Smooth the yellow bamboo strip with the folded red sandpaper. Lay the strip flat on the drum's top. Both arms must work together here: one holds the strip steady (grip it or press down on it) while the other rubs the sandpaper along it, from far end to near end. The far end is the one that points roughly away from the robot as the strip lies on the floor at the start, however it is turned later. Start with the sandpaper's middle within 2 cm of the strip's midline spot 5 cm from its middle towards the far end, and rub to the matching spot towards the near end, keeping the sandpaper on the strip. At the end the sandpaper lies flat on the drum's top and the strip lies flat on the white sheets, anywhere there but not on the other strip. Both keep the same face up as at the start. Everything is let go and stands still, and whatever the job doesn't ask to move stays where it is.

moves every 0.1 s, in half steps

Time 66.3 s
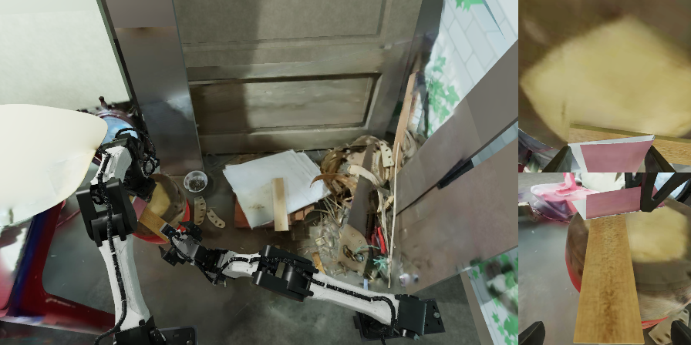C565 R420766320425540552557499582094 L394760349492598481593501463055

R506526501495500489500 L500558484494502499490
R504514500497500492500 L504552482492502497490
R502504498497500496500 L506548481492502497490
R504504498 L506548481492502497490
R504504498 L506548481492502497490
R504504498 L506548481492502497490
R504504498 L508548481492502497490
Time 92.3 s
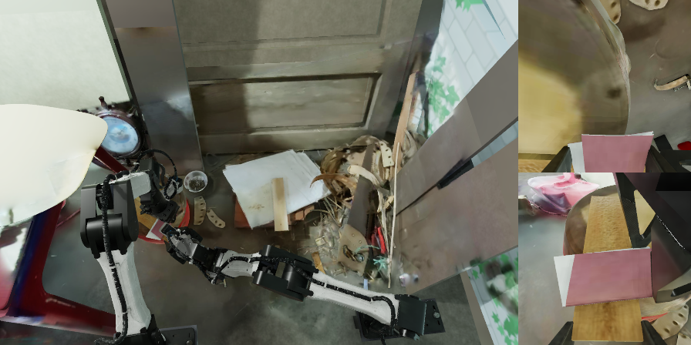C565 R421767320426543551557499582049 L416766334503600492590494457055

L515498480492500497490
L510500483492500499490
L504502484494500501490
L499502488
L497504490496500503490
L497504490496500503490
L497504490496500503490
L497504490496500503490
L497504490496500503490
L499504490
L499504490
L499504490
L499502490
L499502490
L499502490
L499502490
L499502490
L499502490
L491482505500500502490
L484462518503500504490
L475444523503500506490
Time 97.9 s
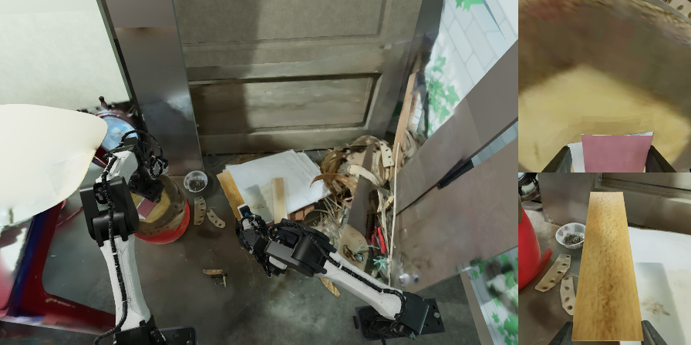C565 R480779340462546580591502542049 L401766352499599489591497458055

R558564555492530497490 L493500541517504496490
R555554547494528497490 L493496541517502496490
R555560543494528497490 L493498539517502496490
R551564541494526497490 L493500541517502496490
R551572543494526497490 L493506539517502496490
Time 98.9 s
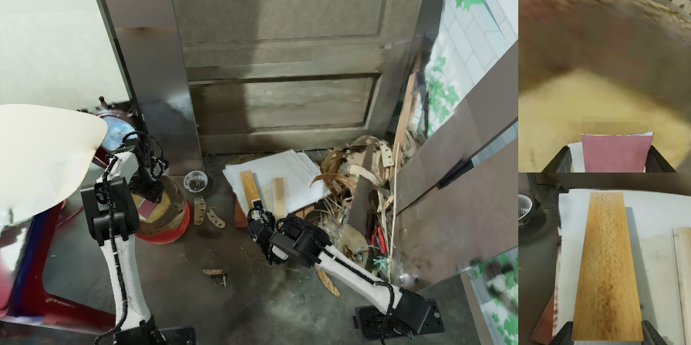C565 R491802352477553581596500527049 L401767352499599488591496458055

R513534508502512502490 L495502540516502498490
R518538504502512502490 L495502542516502498490
R524536501500512500490 L495502542516502498490
R522532503500512500490 L493502541516502498490
R520526500500510498490 L495504542516502498490
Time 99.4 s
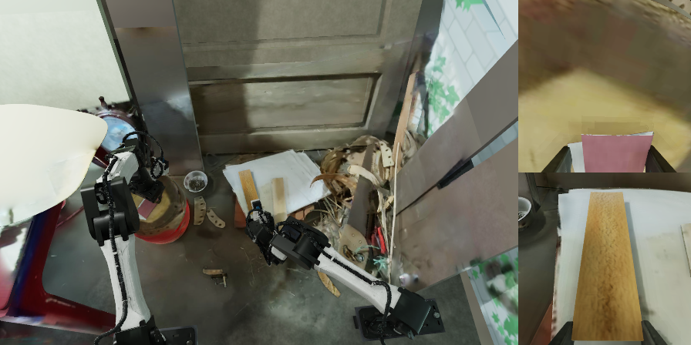C565 R490805353477551583597502526049 L401767352499599488591496458055

R518520498498508498490 L495502542516502498490
R519516496498508498490 L495502542516502498490
R514512498498506498490 L495504542516502498490
R510506497500506500490 L493502541516502498490
R510508497500506500490 L495502542516502498490
R512508497500506500490 L495502542516502498490
R510508497500506500490 L495502542516502498490
R510508497500506500490 L495502542516502498490
R510508497500506500490 L495504542516502498490
R510508497500506500490 L495502542516502498490
R510508497500506500490 L495502542516502498490
R512508499500506500490 L495502542516502498490
R512506499500506500490 L495502542516502498490
R512506499500506498490 L495504542516502498490
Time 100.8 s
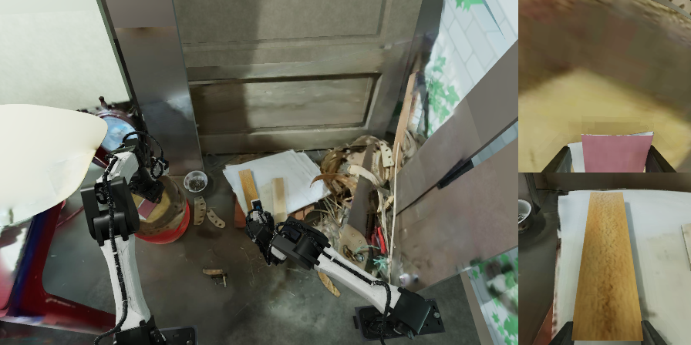C565 R490805353477550583597503525049 L401767352499599488591496458055

R510506499 L493502541516502498490
R510508499 L493502541516502498490
R510506499 L495502542516502498490
R500500500500500500490 L500500500500500500490
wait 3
R510510497498502498490 L499506510504500498490
R519518494497504494490 L498514518506502497490
R523522493497506494490 L497516528511502495490
R527528491497506492490 L496520536515502496490
R521520492497506494490 L495520540515502496490
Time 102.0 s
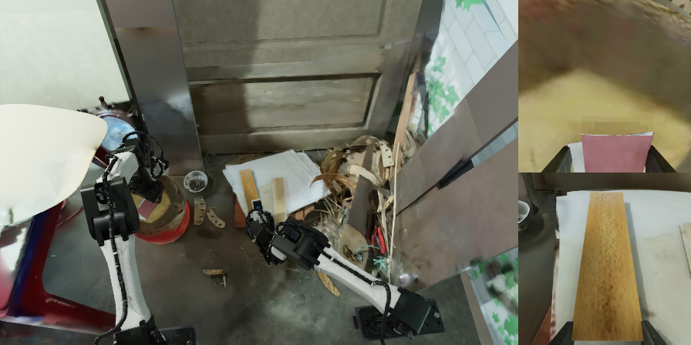C565 R490805353477550583597503524049 L401767352499599488591496458055

R515514494498504496490 L495520542517502496490
R513510495 L495520542517504496490
R508506497498502496490 L495520540517504494490
R508506497 L495514540517504496490
R508506499 L497508540517504496490
R510506497 L497502540517504496490
R508506497 L497504540517504496490
R508506497 L495504540517504496490
R508506497 L495504540517504496490
R510506499 L497504540517504496490
R510506499 L495504542517504496490
R508506497 L495504542517504496490
R508506497 L495504542519504496490
R508506497 L495504542519504496490
R508506497 L495504542519504496490
R508506497 L497504540517504496490
R510506499 L497504538517504496490
R510506499 L497504540517504496490
R508506497 L497504540517504496490
R508506497 L497504540517504496490
R508506497 L497504540517504496490
R508506497 L495504540517504496490
R508506497 L495504540517504496490
R508506497 L497504542517504496490
R508506499 L495504542519504496490
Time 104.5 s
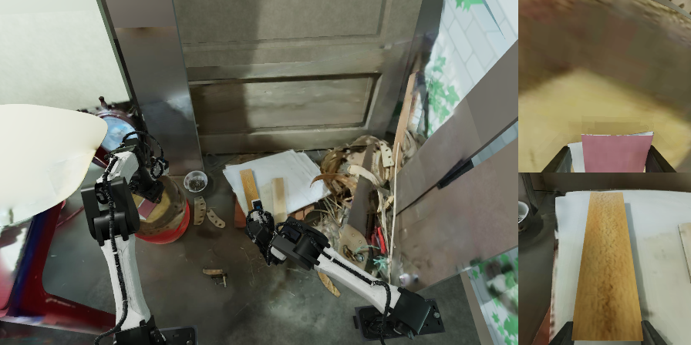C565 R490805353478550584597503524049 L401767352499599488591496458055

R508506499 L495504542519504496490
R506506497 L495504542519504496490
R506506497 L497504540517504496490
R506506497 L497504540517504496490
R506506497 L497504540517504496490
R506506497 L495504540517504496490
R504506497 L495504540517504496490
R504506497 L497504540517504496490
R504506498 L497504542517504496490
R504506498 L499502522508502497490
R504506497 L502500502500500498490
R504506497498500498531 L502500502502500498540
R504506498498500498531 L502500504502500498540
R504506498498500498527 L499502506502500498533
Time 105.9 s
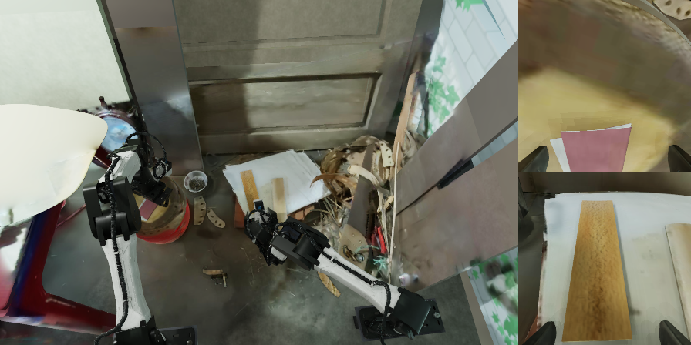C565 R492805354482549585598501520078 L404766350501599485590492458091

R491506495496492502500 L480504514506498503500
R489506495496492502500 L478506517508498503500
R487506494496492502500 L478506517508498503500
R487508494496492503500 L478506517510498503500
R478482497499492506500 L477480523512498503500
R468456500503492510500 L477454527514498504500
R471438488503492510500 L481438524512498503500
R474422483503494510500 L486424518512498503500
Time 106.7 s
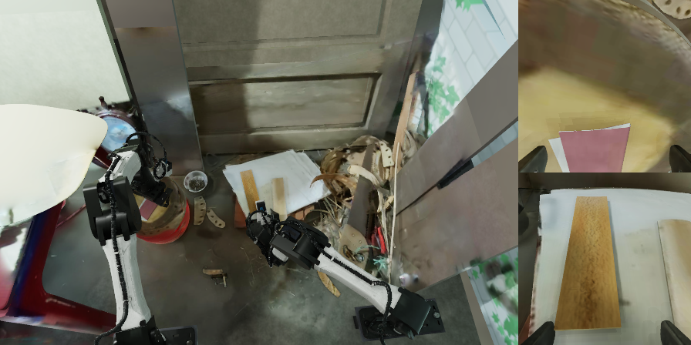C565 R496805351484552584598499519079 L404766349501599484590492458092

R467402472505494513514 L502408514516498504500
R457384469508494519514 L520394515520498502500
R450368468511494526508 L540386515522500503500
R447360469514496530500 L554388521524500503500
R444366477516498532500 L558402523524500503500
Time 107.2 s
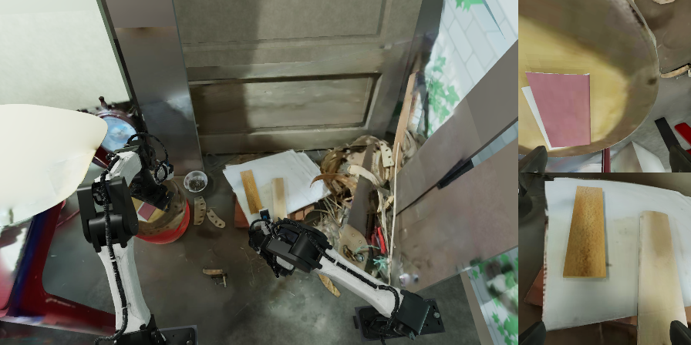C565 R500795339486556581597493522093 L410756342501598482591492459092

R446378483516498532500 L549414524524500503500
R444396495514500532500 L531428530524498503500
R447410504514500532500 L518436536524498501500
R450430512512500530500 L505450541524498501500
R452442514511498526500 L501458542522500501500
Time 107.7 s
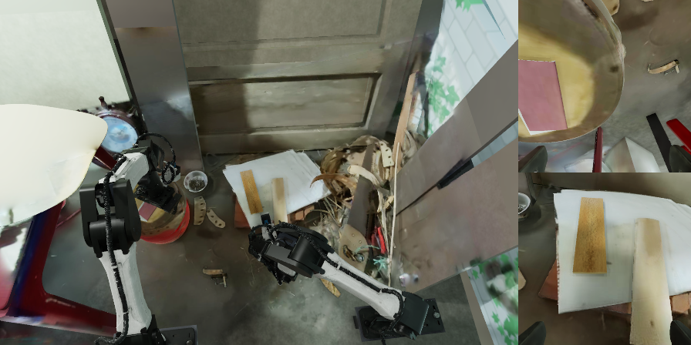C565 R501789335485555583598494521093 L416752338500598482591492459092

R452450514509498523500 L499462542520500500500
R454454515507496523500 L499462544518500500500
R456460513508496521500 L497466542518500502500
R458466511506496521500 L497470540516500502500
R458466511506496521500 L497470540516500502500
R458466511506496521500 L497470540516502500500
R458466511506496521500 L497470540516502500500
R458466511506496521500 L499470540516502500500
R458466511506496519500 L499470540516502500500
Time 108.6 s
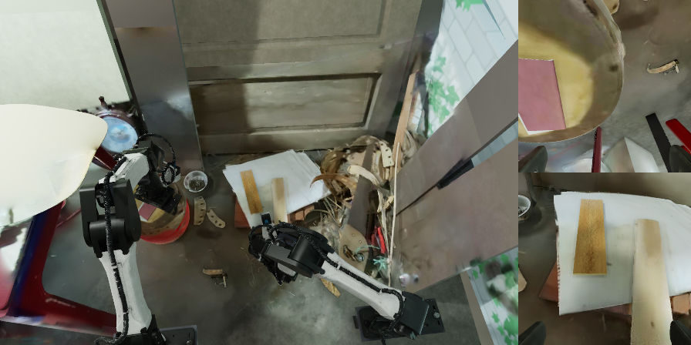C565 R500788335485554583598495521093 L416752338500598481591492459092

R463468510506496517500 L497470540516502500500
R465472508504496515500 L499470540516502500500
R467476508505496513500 L499470540516502500500
R469476506503496512500 L499470540516502500500
R469478506503496510500 L499470540516502500500
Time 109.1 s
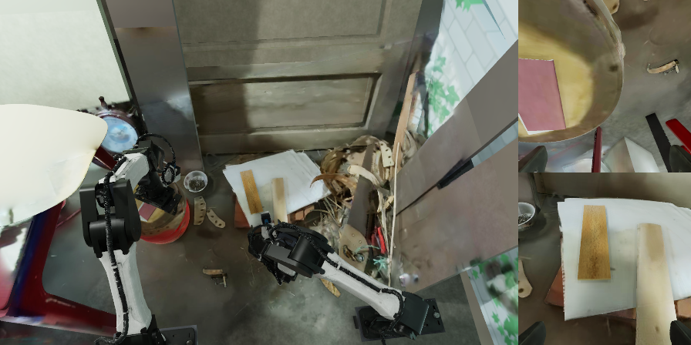C565 R499787335484552584598498520093 L416752338500598481591492459092

R471480505503494510500 L497470540516502500500
R471480505503494510500 L497470538516500500500
R471480505503494510500 L498472534514502502500
R473482505501496508500 L498474530512502501500
R473482503501494508500 L498474530514502502500
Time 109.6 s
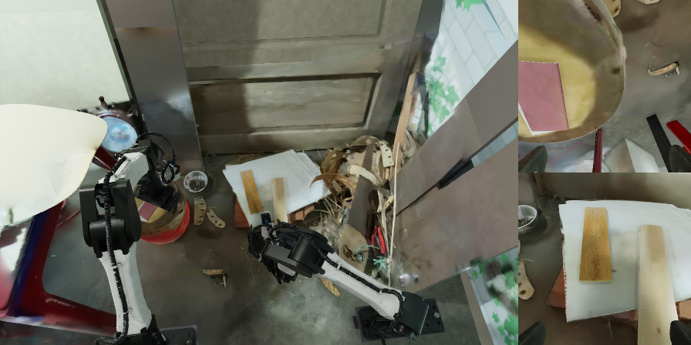C565 R499787336483552584598499520093 L415752339500598483591493459092

R473482503501494508500 L498474530512502499500
R475484503501494508500 L498476530512502499500
R475484503501494508500 L499476528512502499500
R473484503501494508500 L499476528512502501500
R473484503501494508500 L499476526512502501500
R475484503501494508500 L499476526512502501500
R475484503501494506500 L499476526512502501500
R475484503501494506500 L499476526512502499500
R475484503501494506500 L499476526512500499500
R475484503501496506500 L499476526512502499500
R475484503501494506500 L499476526512502501500
R475484503501496506500 L499476526512502501500
R477484503501496506500 L499476526512502501500
R477484503501496506500 L499476526512500499500
R477484503501496506500 L499476526512502499500
R477484503501496506500 L499478526512502501500
R477484503501496506500 L499478526512502501500
R479484504501496506500 L499478526512502501500
R481486504501496506500 L499476524510500501500
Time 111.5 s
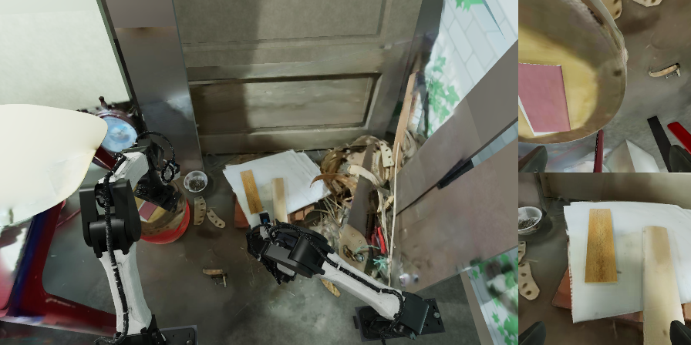C565 R497786336481551584598500522093 L415751340500599484591494459093

R487488505 L499476524510502499500
R492492503 L499476524510502499500
R496494502 L499478522510502501500
R496494503 L499478522510502501500
R496494502 L499478522510502501500
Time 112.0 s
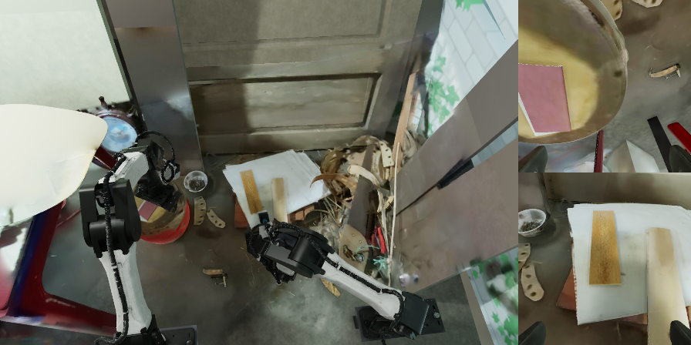C565 R496786336480551584597502522093 L415751340500599484591494459093

R496494502 L499478522510502499500
R496494502 L499478522510500499500
R496494503 L499478522510502501500
R496494503 L499478522510502501500
R498494502 L499478522510502501500
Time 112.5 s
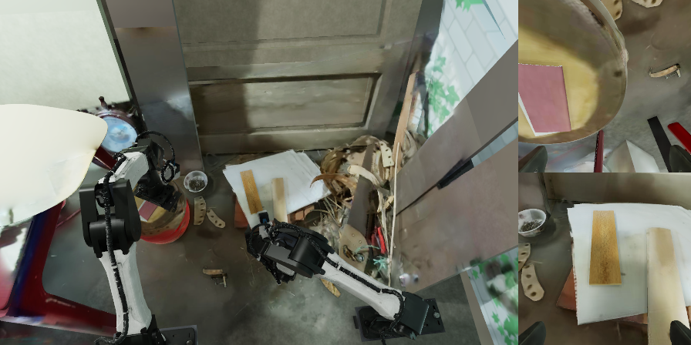C565 R496786336480551584597502522093 L415751340500599484591494459093

R498494504 L499478522510502501500
R498494502 L499478522510500499500
R498494502 L499478522510500499500
R498496502 L499478522510502501500
R498496502 L499478522510502501500
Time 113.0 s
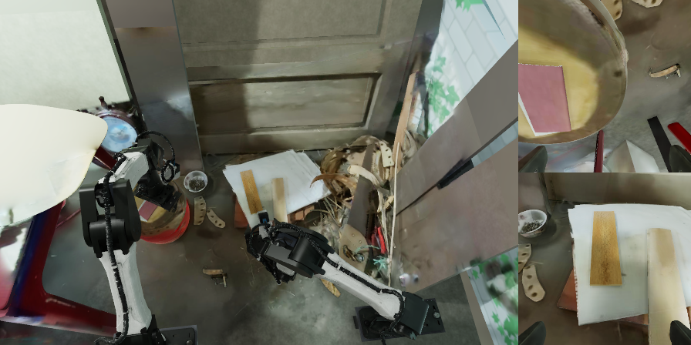C565 R496785336480551584597502523093 L415751340500599484591494459093

R498496502 L499478522510502501500
R498496502 L499478522510502499500
done
